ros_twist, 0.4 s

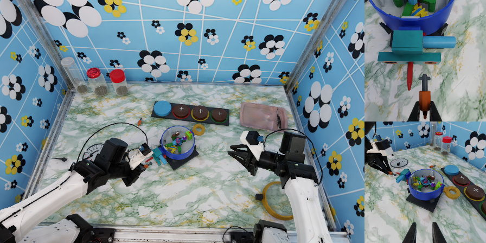R 250 -198 214, 44 83 -33, 88 -47 0, 19. L 229 121 98, 38 -49 -79, -79 -61 0, 12. Camera -93 -31 884, 56 1 -83, 2 -100 1

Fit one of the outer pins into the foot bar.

right_twist: {linear: {x: 0.000, y: 0.000, z: 0.000}, angular: {x: 0.00, y: 0.00, z: 0.00}}
right_gripper: {position: 0.018}
left_twist: {linear: {x: 0.001, y: 0.000, z: 0.000}, angular: {x: 0.00, y: 0.00, z: 0.00}}
left_gripper: {position: 0.000}
